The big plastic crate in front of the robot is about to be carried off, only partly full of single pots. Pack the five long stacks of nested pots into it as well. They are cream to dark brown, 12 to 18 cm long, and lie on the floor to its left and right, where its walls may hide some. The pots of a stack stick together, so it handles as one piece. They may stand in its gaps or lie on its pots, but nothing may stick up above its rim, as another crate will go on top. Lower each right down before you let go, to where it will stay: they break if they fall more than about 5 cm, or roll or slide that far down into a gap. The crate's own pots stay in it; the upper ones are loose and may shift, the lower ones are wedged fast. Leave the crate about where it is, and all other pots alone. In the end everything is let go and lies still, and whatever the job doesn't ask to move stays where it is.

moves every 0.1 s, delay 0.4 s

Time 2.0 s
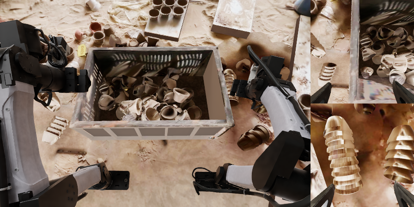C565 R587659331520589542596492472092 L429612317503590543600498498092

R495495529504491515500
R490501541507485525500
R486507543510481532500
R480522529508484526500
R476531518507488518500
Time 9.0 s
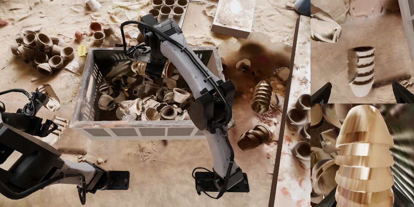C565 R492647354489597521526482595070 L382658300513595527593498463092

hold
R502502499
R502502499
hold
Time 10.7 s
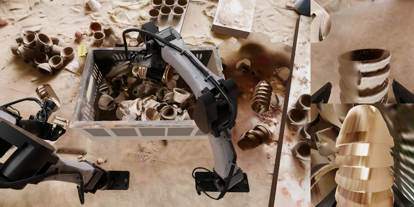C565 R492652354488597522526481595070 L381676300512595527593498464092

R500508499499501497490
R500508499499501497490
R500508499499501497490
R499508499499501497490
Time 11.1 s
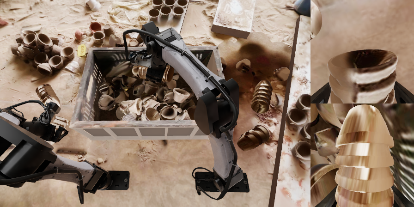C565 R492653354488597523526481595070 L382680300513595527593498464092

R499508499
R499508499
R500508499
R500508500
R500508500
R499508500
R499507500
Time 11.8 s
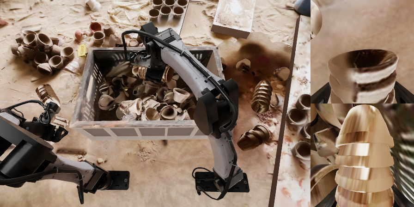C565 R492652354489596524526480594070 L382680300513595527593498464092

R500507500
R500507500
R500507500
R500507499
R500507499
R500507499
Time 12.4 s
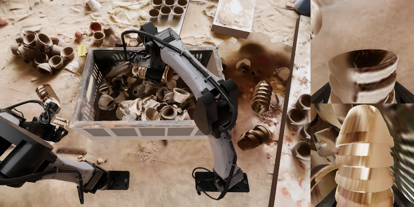C565 R492652354489597524526480594070 L382680300513595527593497464092

R500507499498499500514 L500499500500499501460
R500507499498499500509 L500500500500499501460
R500507499498500500508 L500499500500500501460
L500500500500500501460
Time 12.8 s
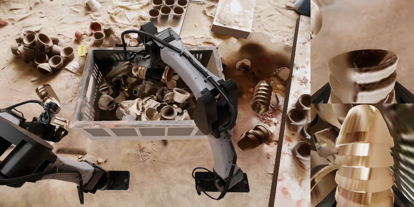C565 R492652354489597524526480594070 L382680300513595527593497464092

L499500500500500501460
R501498500 L500500500500500501460
R499479500502500502507 L499478507502500504490
R496461500503500503507 L498456513504500507490
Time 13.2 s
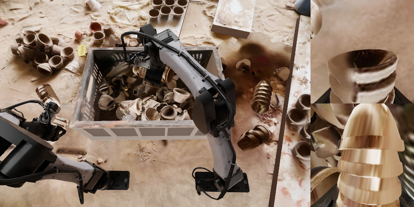C565 R492655354491597522526481595080 L382680300513595527593497464070

R499438497506500504509 L505435519504500507490
R501421495509501506506 L510422527506501507490
R527424490507508506500 L516415531506501505490
R553434489505516506500 L522414529505501503490
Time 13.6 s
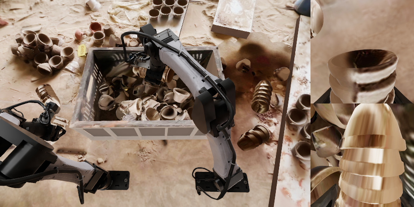C565 R492654353491597521526482595084 L382679299512596526594498466070

R575448488502525505500 L527414531505500503490
R589450490504531506500 L531415533506499504490
R591458489505535506500 L537424538505499502490
R588468487505537506500 L542433541503498501490
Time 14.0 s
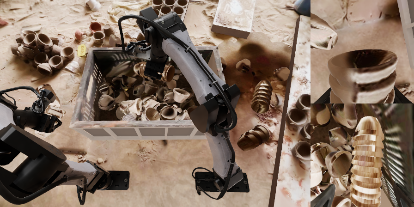C565 R495637350490597522528481594090 L388657304510596527594500465070

R587475490506539507500 L548444546506505504490
R588480490507541506500 L551456549507511507490
R588481490508543506500 L558466549511520511490
R586481489508543505500 L561471548515526515490
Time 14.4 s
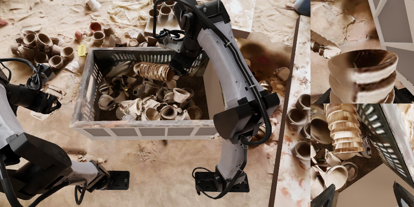C565 R523628347495597523556484581091 L399633314510596528593501462070

R586486489509543504500 L563484549518528515490
R586491489509543503500 L563493546519529514490
R581506487509541502500 L558520539512522510490
R576518486509540501500 L552541535505515507490
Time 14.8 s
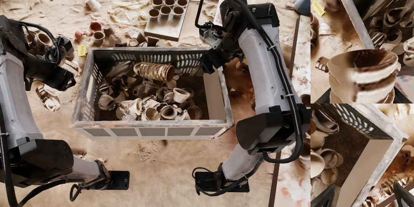C565 R552627344501597526586485550091 L418620330508593535584513448070

R569531483507537500500 L536552523500507504490
R566537482506535500500 L524558516498503503490
R562540483505530500500 L511553507497500502490
R559541484503526499500 L507542503
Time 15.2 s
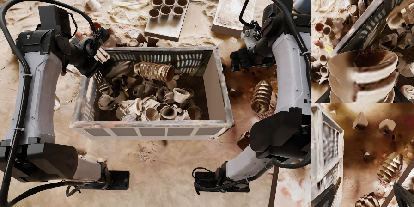C565 R580632343510595529599488508091 L439622348509585551564534431070

R549533486502518499500 L505521502
R540529488500511499500 L505507502
R525513491500506498500 L505499503
R515500494501503498500 L506498504
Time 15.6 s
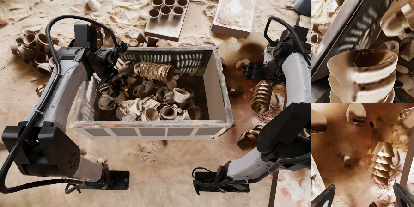C565 R600649339518594529596490474091 L446641353509586550560535429070

R508493496 L506498503
R508491497502501498500 L506498503
R508491497502501498500 L504498503
R508491497502501497500 L502498503
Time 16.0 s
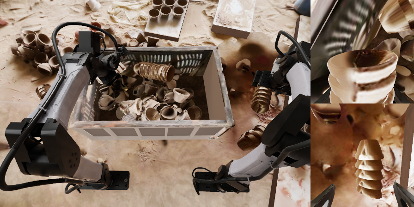C565 R610660336520594526592491463091 L446645352509586549561535429070

R506491498502501497500 L501498503
R503492499 L501497503
R502492498 L501496503
R502492499 L500496503
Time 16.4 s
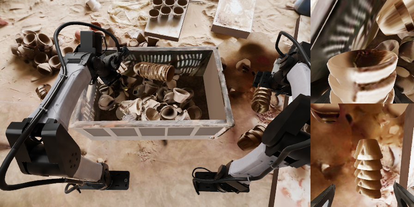C565 R611660336521594526592490462091 L448645352509586550560535428070

R502493499 L500495503
R501496500 L500495502
L500496502
L500498501
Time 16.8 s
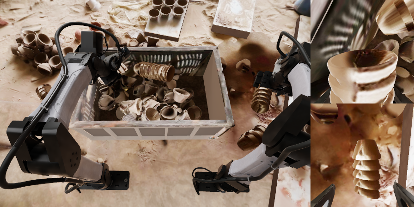C565 R612660335521594526592490462091 L448646352509587549560535428070

hold
hold
hold
R502513500499500500500 L500507502
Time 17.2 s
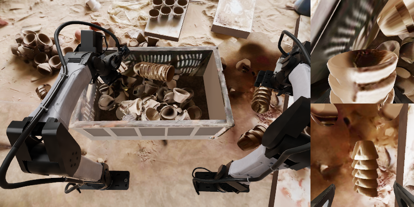C565 R612658335523593527592489462091 L448645353509586550560535428070

R504527500499499498500 L500515503
R505540497497499498500 L500522502
R504548494495499499500 L500531496495500500490
R504547494495500501500 L500534493494500500490
R503546494494500502500 L500533493494500500490
R502538495495500502500 L500532492494500500490
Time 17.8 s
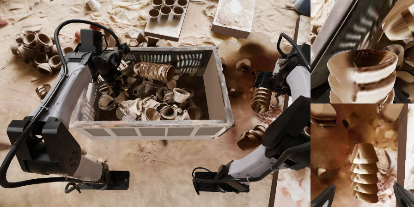C565 R613661336525592530591487461091 L448644356509584554560539430070

R502532496496500502500 L500533492493500500490
R500524496496500502500 L500533492493500500490
R499519496496500503500 L500533492492500500490
R499515497496499502500 L500532492492500500490
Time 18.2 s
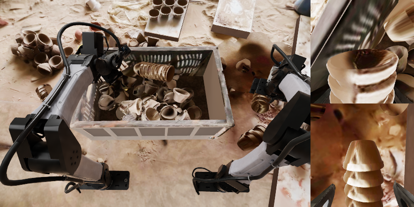C565 R615672336527592529591485462091 L448646356509583555560539430070

R499514497497499502500 L500532492492500500490
R499514498497500502500 L500532492492500500490
R499514497497500502500 L500532492492500500490
R499512498497500502500 L500532492492500500490
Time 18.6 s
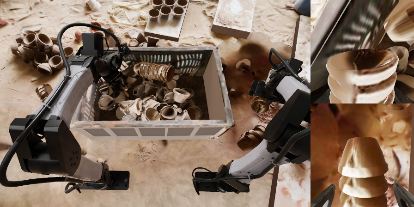C565 R615676335527592529591485462091 L448647357509583556560540431070

R499506499 L500532492492500500490
R500502500 L500532492492500500490
L500532492492500500490
L500532492492500500490
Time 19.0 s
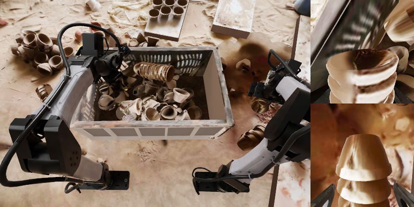C565 R615678335526593527591485462091 L448647357509583556560540431070

L500522488492500501490
L500512484492499502490
L500516484492499502490
L499516486493499502490
L498517492495499501490
L498521495495499501490
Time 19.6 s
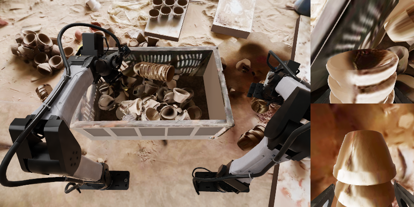C565 R615679334525593526591486462091 L448647356509583555560539430070

R500498502 L499522497495499500490
R500498502 L499521498496499500490
R501498502 L499517496496499500490
R501498502 L499514494496499500490
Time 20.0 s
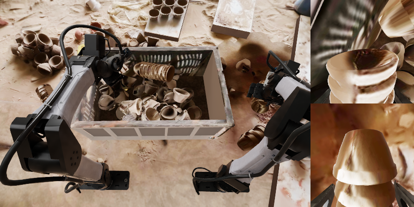C565 R615679334525593525592486462091 L448649354507585552559538429070

R501498502 L499513493496499500490
L499512492497499500490
L499512492497499500490
L499512492496499500490
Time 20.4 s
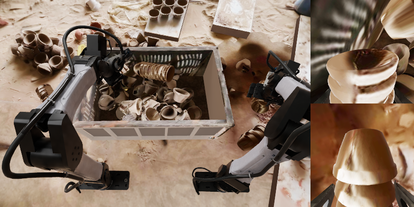C565 R615679334525593525592486462091 L448651356507586551559538429070

L499510492497499500490
L499506495
L500505496
L500504497
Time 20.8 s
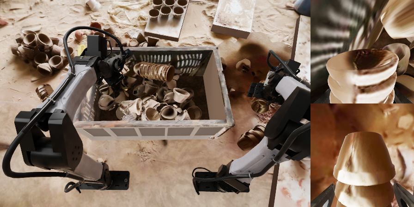C565 R615679335525593526592486462091 L448652356507586551559537428070

L500504497
L500503497
L500503497
L500503497
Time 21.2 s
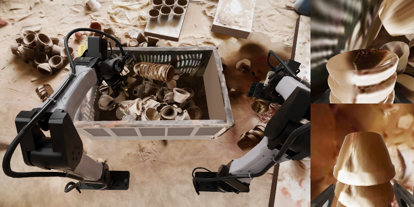C565 R615679335525593526592486462091 L448654355507587550560536429070

L500503497
L500503497
L500503498
L500503498
L500503498
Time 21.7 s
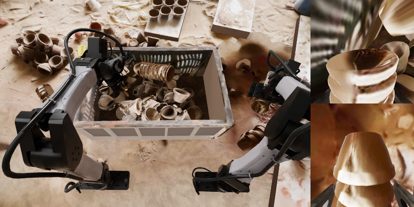C565 R615679335525593526592486462091 L448654355507586550560536429070

L500503498
L500502498
L500502498
L500502498
L500502499
hold
R500500500500500500460 L500502499499500500514
R500500500500500500460 L500502499499500500510
R500500500500500500460 L500501500499500500508
R500500500500500500460 L501498503
R500500500500500500460 L501497503
R500501500500500500460 L501497503
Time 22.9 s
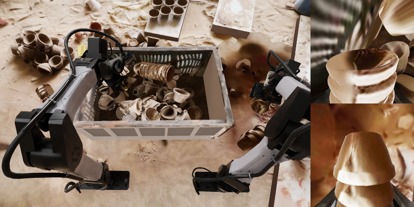C565 R615679335525593526592486462071 L448654354507587549560536429076

R497476504503500498490 L505473503504500499507
R495452508506500497490 L509448502508500499507
R487430509508499496490 L507426498509499499508
R482409514511499494490 L504408496511497498505
R475395516513492493490 L474416502508486498500
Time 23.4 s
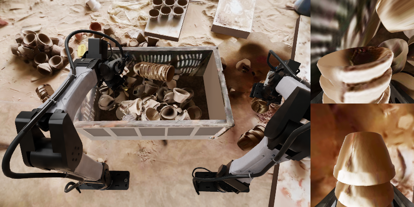C565 R615679334525593525592486462071 L448655353506588548560535428082

R471395513513485493490 L445436508502475498500
R464401508511478493490 L421460507496462496500
R457406507511471493490 L411476507492454494500
R445413507511465493490 L413486503492450492500
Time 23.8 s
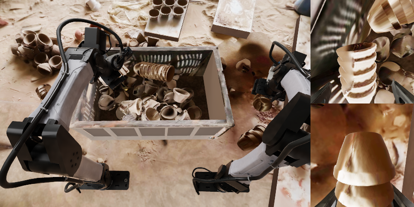C565 R610665333523595523593487465071 L450640349506590544560532426091

R437418506512461494490 L416488503496448492500
R427429504512457495490 L419497500498447491500
R420437503513455496490 L421505497499446490500
R413451502512453497490 L422516495501446488500
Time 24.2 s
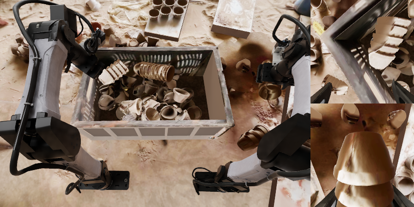C565 R598635334519593533598484488071 L424629347495596529587518453091

R410461500512452498490 L422523495502445487500
R408475498511451500490 L426534492503448486500
R407484496510451501490 L429543492504452486500
R406492497509451503490 L434544494505464490500
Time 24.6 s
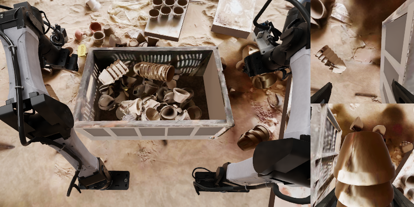C565 R578621336506590542595482525071 L402632346492598518600508497091

R405497499508451504490 L438545493505475493500
R405502500506452505490 L449538495504486496500
R404504501505453505490 L459530495504493498500
R404499500507456507490 L474516499504497500500
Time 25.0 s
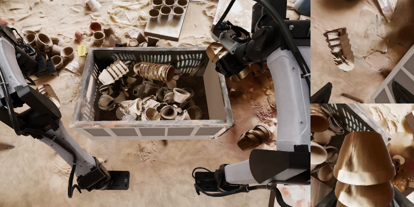C565 R546616339482588544568478571071 L375647341498599512586495551091

R405494497508457508490 L484504502504499501500
R406496495507460509490 L490498502503500501500
R407501493506462509490 L491498502503500501500
R409509491504467508490 L490498502503500501500
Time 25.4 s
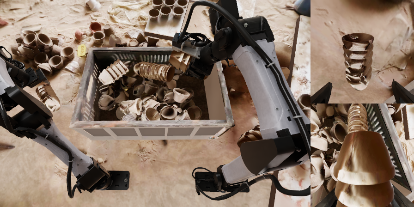C565 R520621340463587532533480592071 L363659339501599513579492561091

R410513491503470508490 L490496502504499502500
R420516491502479507490 L491496502503499502500
R430518491501487506490 L493496501503499502500
R448516490500494505490 L496496501
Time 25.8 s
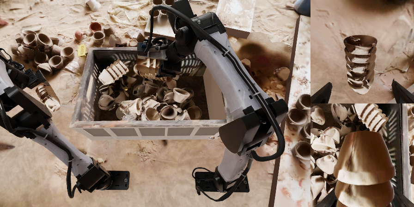C565 R491625342449584517495477597071 L362660339501599513579491561091

R459513491499497504490 L498497501
R476504493499500504490 L499497500
R486499494499500503490 L500497500
R492494495499501503490 L500497500
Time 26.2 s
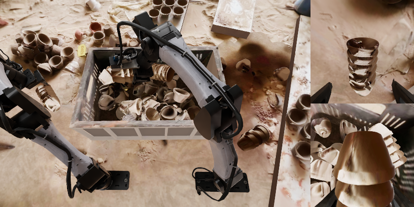C565 R467636341445583506475476594071 L360660340500599515579490561091

R493494494 L500498500
R493494493 L500498500
R493494493 L500498500
R493494494 L501498499
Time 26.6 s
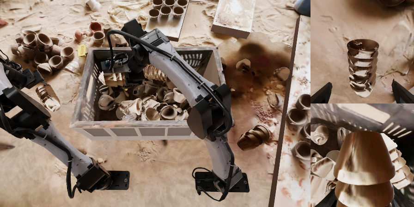C565 R460640341444583506474476594071 L360660340500599516579490561091

R495495494 L501498499
R497495496 L501498499
R499495497 L501498499
R500496498 L500498499
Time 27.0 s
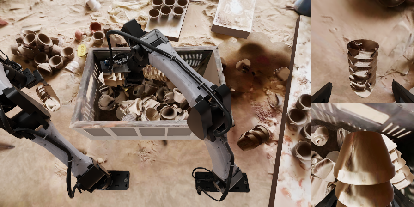C565 R459640341444583506475476594071 L359660340500599516579490561091

R500496498 L500497499
R500495499 L500497499
R501495499 L500497500
R501495499 L500498500
